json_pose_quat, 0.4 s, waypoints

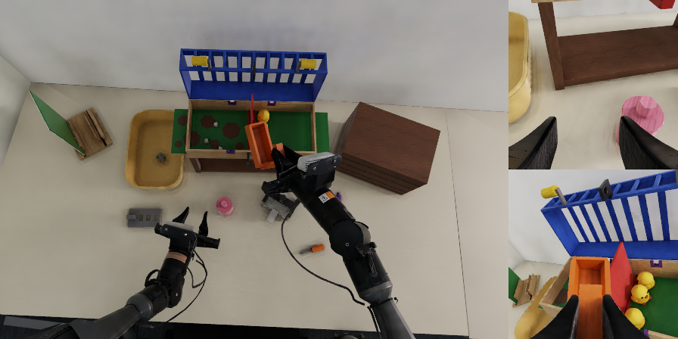R 423 -65 347, 77 56 -31, 43 -81 -39, 16. L 321 125 112, 86 -17 -48, -19 -98 1, 43. Camera 195 -3 1002, 28 -2 -96, 5 -100 3
{"right": {"position": [0.423, -0.065, 0.347], "rotation": [0.294, -0.807, -0.079, -0.506], "gripper": 0.016}, "left": {"position": [0.321, 0.125, 0.112], "rotation": [0.054, 0.857, -0.078, 0.507], "gripper": 0.043}}

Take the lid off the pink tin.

{"right": {"position": [0.408, -0.129, 0.343], "rotation": [0.232, -0.825, -0.113, -0.504], "gripper": 0.000}, "left": {"position": [0.309, 0.074, 0.102], "rotation": [0.078, 0.835, -0.133, 0.528], "gripper": 0.044}}
